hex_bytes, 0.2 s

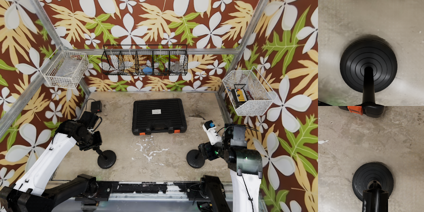R 215 619 248, -17 85 50, 95 0 32, 74. L -349 709 294, -5 99 14, 92 -1 40, 36. Camera 889, -1 79 62, 100 2 0

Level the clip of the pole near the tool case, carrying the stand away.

8008008008008008002BC7E77F87FE8167CE7FCB8E
